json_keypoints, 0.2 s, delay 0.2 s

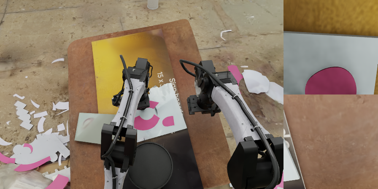R 416 -185 310, 17 -9 -98, -1 -100 9, 65. L 510 40 240, 16 -8 -98, 98 13 15, 44. Camera 21 76 1038, 56 -4 -83, -8 -100 0
{"right": {"points": [396.0, -173.6, 427.9, 416.9, -142.2, 306.2, 415.8, -227.1, 314.0]}, "left": {"points": [490.2, 49.6, 357.8, 540.8, 44.0, 244.6, 478.3, 35.9, 235.0]}}

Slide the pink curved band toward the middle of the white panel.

{"right": {"points": [395.8, -173.6, 428.1, 416.7, -141.7, 306.5, 415.7, -227.6, 314.3]}, "left": {"points": [490.7, 40.5, 362.1, 539.1, 34.5, 248.3, 479.5, 25.6, 239.7]}}
